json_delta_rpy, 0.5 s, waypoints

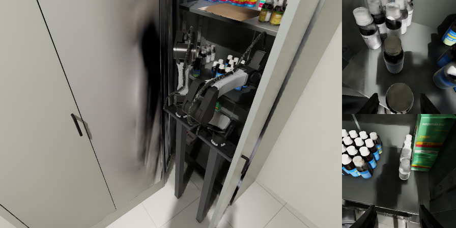R 276 -101 197, 84 15 -52, 17 -98 0, 56. L 323 349 102, 77 33 -55, 41 -91 2, 55. Camera -564 -450 696, 48 58 -66, 77 -64 0

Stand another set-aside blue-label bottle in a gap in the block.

{"right": {"position": {"x": 0.0, "y": 0.0, "z": 0.2}, "grip": 0.61}, "left": {"position": {"x": 8.2, "y": 3.4, "z": 6.3}, "rotation": {"roll": 2.0, "pitch": -1.6, "yaw": 0.1}, "grip": 0.48}}
